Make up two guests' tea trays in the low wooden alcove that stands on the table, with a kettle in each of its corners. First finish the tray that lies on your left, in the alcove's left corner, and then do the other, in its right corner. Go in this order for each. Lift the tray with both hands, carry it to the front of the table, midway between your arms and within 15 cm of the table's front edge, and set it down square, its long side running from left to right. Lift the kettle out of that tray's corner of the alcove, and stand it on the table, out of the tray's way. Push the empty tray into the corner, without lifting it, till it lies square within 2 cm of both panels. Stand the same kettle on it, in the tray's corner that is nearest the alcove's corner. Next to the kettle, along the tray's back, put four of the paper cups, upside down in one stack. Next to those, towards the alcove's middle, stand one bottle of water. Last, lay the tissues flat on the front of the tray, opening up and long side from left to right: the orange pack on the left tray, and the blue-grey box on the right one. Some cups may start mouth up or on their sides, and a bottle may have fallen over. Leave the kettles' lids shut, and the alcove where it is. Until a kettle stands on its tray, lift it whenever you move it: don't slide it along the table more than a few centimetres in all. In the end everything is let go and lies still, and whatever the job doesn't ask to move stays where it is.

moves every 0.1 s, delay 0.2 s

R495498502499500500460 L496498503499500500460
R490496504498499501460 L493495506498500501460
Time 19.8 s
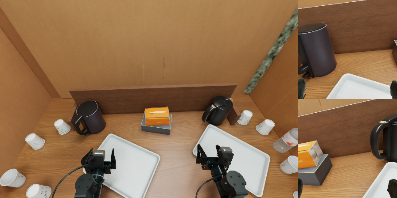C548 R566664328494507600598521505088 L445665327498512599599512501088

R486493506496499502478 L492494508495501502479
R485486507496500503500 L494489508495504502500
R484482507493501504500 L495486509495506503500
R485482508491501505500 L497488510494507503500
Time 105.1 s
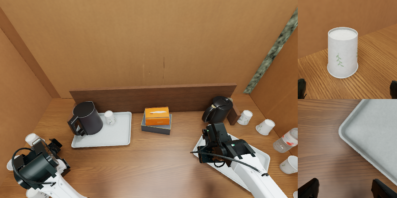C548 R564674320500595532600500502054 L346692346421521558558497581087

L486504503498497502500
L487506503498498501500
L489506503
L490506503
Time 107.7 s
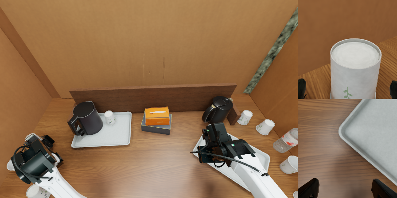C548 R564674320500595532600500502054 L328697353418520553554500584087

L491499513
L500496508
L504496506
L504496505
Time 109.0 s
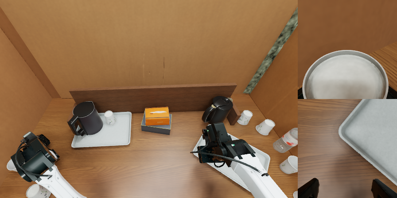C548 R564674320500595532600500502054 L323698357418520553555500584060

L502464500502501502490
L510453502502500502490
L518451506502500502490
L528452509
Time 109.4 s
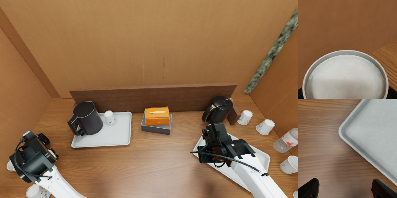C548 R564674320500595532600500502054 L324691358419521555557500582060

L537454513500500500490
L541452514
L540448511501498500490
L539448509502497500490
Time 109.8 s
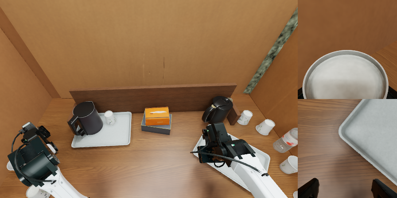C548 R564674320500595532600500502054 L336676363423522560561500579060

L539450509502496501490
L539450509503495501490
L539451510503495501490
L534452508504495502490
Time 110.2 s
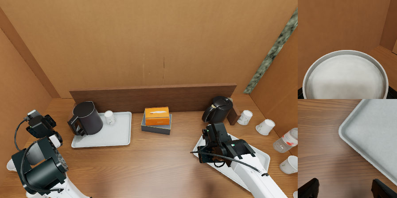C548 R564674320500595532600500502054 L351660369425523562564500577060

L528450507506494503490
L525452506506494503490
L525455505506494503490
L527460504506494502490
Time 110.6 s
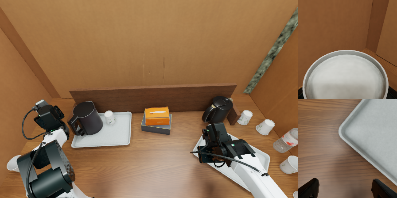C548 R564674320500595532600500502054 L363650373426523564565499576060

L529465504505494502490
L530469503505494502490
L531472502505494502490
L531474502505494501490
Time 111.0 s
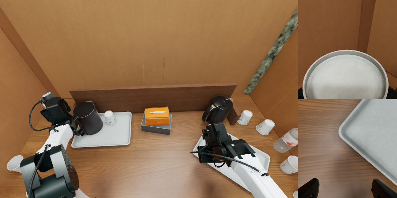C548 R564674320500595532600500502054 L375641377427521565566499575060

L532476503505493501490
L532477505505493501490
L532480505505493501490
L530486507504493501490
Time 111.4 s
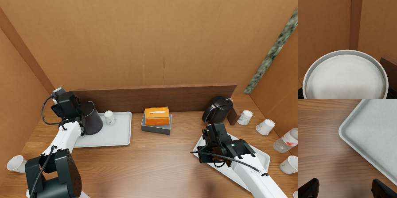C548 R564674320500595532600500502054 L388637380428521566567498574060

L530492510503493501490
L530497513502493501490
L530505516500493501490
L530509517499493501490
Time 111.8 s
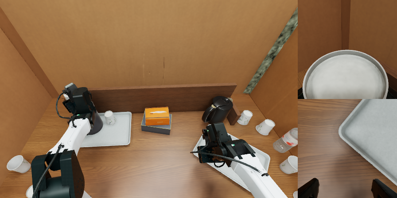C548 R564674320500595532600500502054 L403633385428518567568496574060

L530506516500493501490
L531502515502492501490
L531501514503492501490
L531507514503492501490
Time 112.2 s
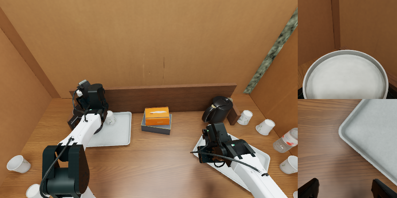C548 R564674320500595532600500502054 L414635390428519567568498573060

L530512514504493501490
L524524511502493501490
L519533508501493502490
L511529504500493502490
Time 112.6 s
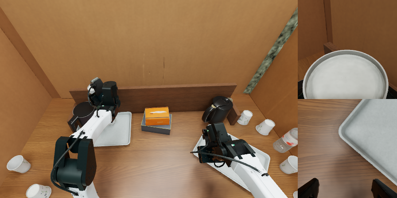C548 R564674320500595532600500502054 L426636395428517567568496573060

L503537499498493503490
L498546496497493503490
L497545495495493503490
L498549495495494503490
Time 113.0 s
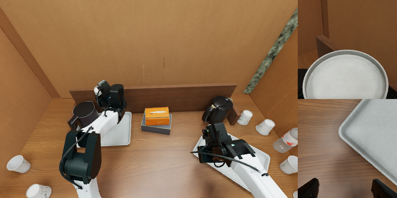C548 R564674320500595532600500502054 L430643398427514566566493575060

L498545495498495503490
L499539494497496503490
L499540494494496503490
L499536495495496503490
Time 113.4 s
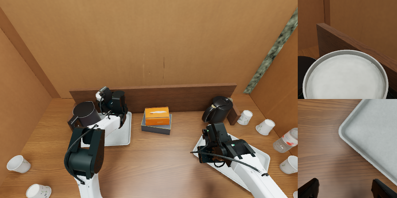C548 R564674320500595532600500502054 L430654398426513566565493575060

L499534495496496502490
L499534495496496502490
L499530495496496502490
L499526495497496502490
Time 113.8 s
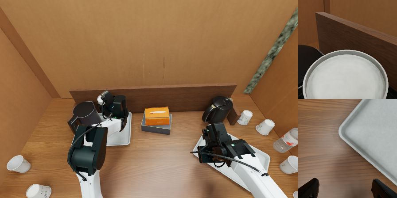C548 R564674320500595532600500502054 L430659397426513566565494575060

L499525496498496502490
L499525497499496502490
L499527497498496502490
L499527496497496502490
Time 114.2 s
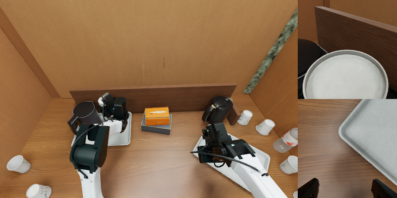C548 R564674320500595532600500502054 L430662398426512566565492575060

L499523495496496502490
L499519494496496502490
L498517494496496502490
L499516494496496502490
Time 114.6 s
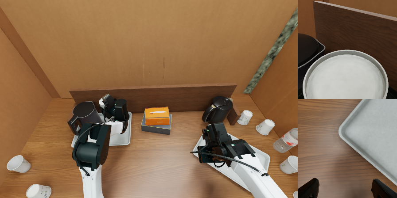C548 R564674320500595532600500502054 L430665399426511566565491575060

L499516494496496502490
L498516494496496502490
L499514495497496502490
L500509496498498501490
L500503498
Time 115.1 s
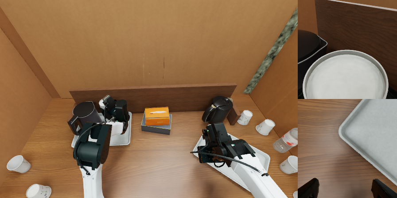C548 R564674320500595532600500502054 L430669398424512564564493577060

hold
hold
hold
L500508501499500500490
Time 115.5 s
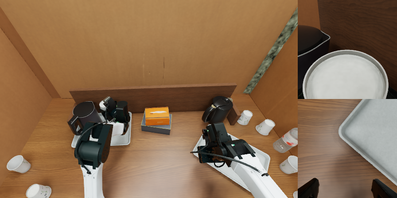C548 R564674320500595532600500502054 L430670397423512563563495578060

L500518501497500501490
L500526501496500501490
L500531501494500501490
L500530500495500501490
L500527500496500501490
L500520500
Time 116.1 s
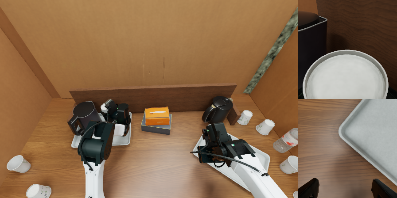C548 R564674320500595532600500502054 L430678397423514562563499578060

L500517499
L500515499498500500490
L500515499
L500512499
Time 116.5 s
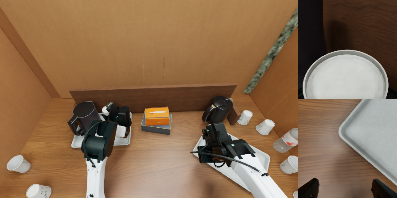C548 R564674320500595532600500502054 L430685397423515562563501578060

L500510500
L500509500
L500511499499500500490
L500505500
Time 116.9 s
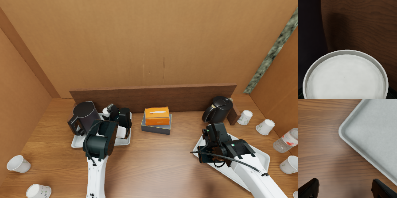C548 R564674320500595532600500502054 L430688397423516562563502578060

L500499500500500500490
L500498500501500500529
L500498500501500500529
L500498500500500499517
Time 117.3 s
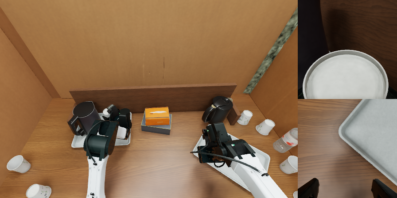C548 R564674320500595532600500502054 L430689397423516561563503578070

hold
hold
L500497501
L500497501
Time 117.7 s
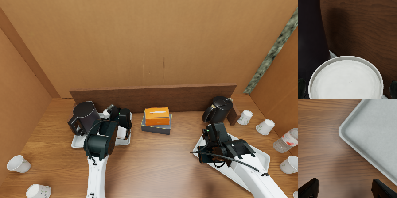C548 R564674320500595532600500502054 L430689397423516561563504578087

L500497501
L500496501
L500496501
L500496501
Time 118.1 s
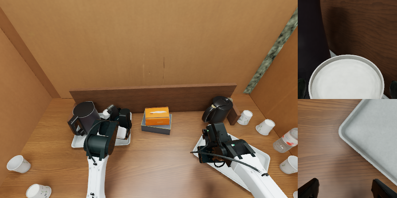C548 R564674320500595532600500502054 L430689397423517561562504578087

L500496501
L500496501
L501496501
L500496501
L500496501
L500496501
L500497501
hold
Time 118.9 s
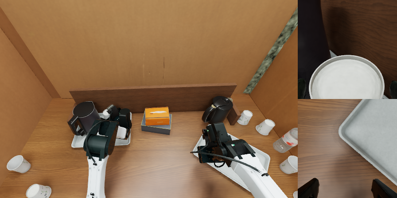C548 R564674320500595532600500502054 L430689397423517561562503578087

hold
hold
L511495492
L522489483501501500500
L522489482
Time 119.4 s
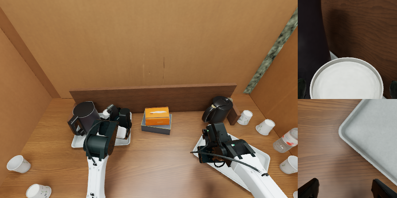C548 R564674320500595532600500502054 L430688397423517561563503578087

L524492479
L523498474
L517499469499499499500
L510496469500501498500
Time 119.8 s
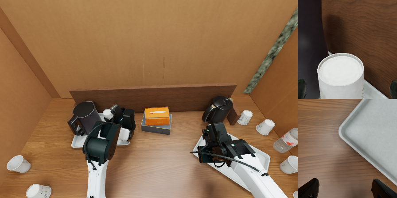C548 R564674320500595532600500502054 L439684391425517564566502575087

L490491469501502496500
L477491470500503495500
L481496480499503496500
L478497482498506496500
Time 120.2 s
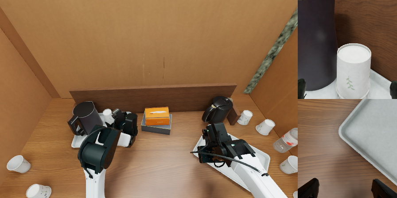C548 R564674320500595532600500502054 L441681380428520567568501573087

L477499478497509495500
L472499473495511494500
L472497474495512494500
L474499475494513495500
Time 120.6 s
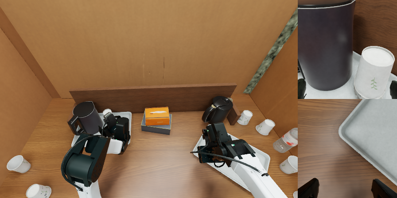C548 R564674320500595532600500502054 L432678372433524570572497569087

L476502475493513496500
L477503475493513496500
L478502476493513496500
L479502476494513496500
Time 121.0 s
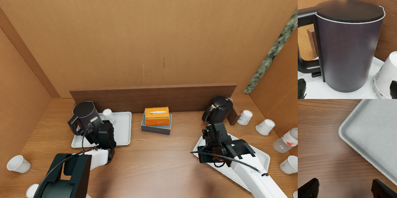C548 R564674320500595532600500502054 L421674362441530575577494563087

L480502476495512496500
L481503476495512497500
L481503476495512497500
L482503477495511497500
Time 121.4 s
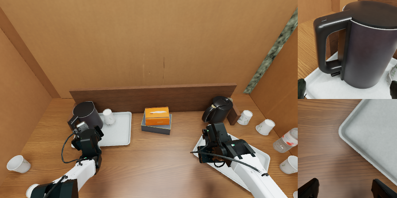C548 R564674320500595532600500502054 L411671352448535577581492558087

L484503477496511498500
L485502479496511498500
L485501479496510499500
L485499480497509499500
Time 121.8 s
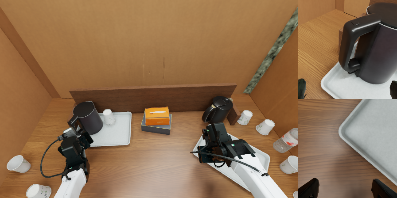C548 R564674320500595532600500502054 L403669344452538579583491555087

L484495481499509500500
L484495480499508501500
L485495479500508501500
L487497478500507502500
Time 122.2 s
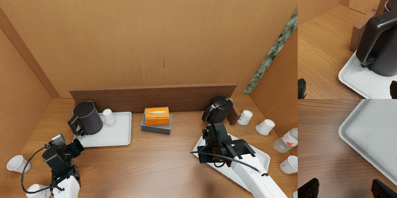C548 R564674320500595532600500502054 L396669335455542579584491553087

L488500476499507501500
L491505474499507501500
L492507472499506501500
L495508472499506502500
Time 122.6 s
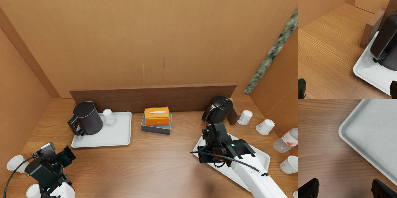C548 R564674320500595532600500502054 L389669323455543578584491553087

L497512471499505501500
L499515471499504501500
L501516471500504501500
L503516471500503502500
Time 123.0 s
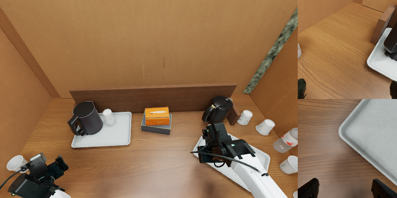C548 R564674320500595532600500502054 L385670312453543577583492555087

L503517471500503502500
L505519471501502502500
L505521472501502502500
L507524473502501500500
